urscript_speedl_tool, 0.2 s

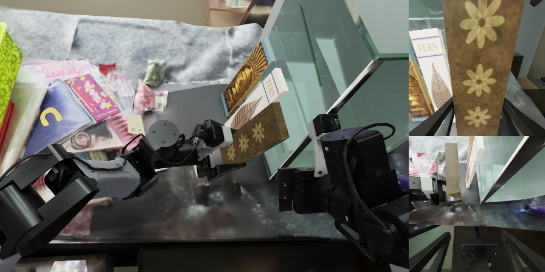R 264 562 221, 0 84 54, 99 -6 10, 91. L 182 708 337, 98 4 17, 17 11 -98, 73. Camera 830, 14 88 45, 99 -15 0

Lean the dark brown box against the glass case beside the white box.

speedl(in_tool([0.000, 0.000, 0.000, 0.00, 0.00, 0.00]), a=5) # right
rq_move(0) # right
speedl(in_tool([-0.025, 0.000, 0.034, 0.01, -0.02, -0.13]), a=5) # left
rq_move(110) # left
